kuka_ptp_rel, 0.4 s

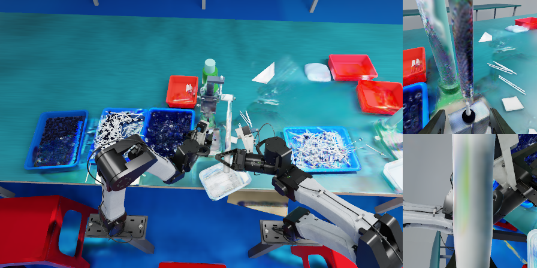R joints 36 54 25 14 -39 58, 185 -42 188, 23 95 -21, 32 -28 -91, 18. L joints -50 110 38 58 -25 -5, 350 2 74, 89 -40 -22, -41 -91 -2, 50. Camera -165 14 904, 52 1 -85, 3 -100 1

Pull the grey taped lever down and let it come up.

R: PTP_REL {A1 -0.36, A2 -1.81, A3 9.74, A4 -13.97, A5 -2.51, A6 8.01}
R: GRIP(17.8)
L: PTP_REL {A1 0.08, A2 0.08, A3 0.12, A4 -0.05, A5 0.05, A6 0.01}
L: GRIP(20.5)
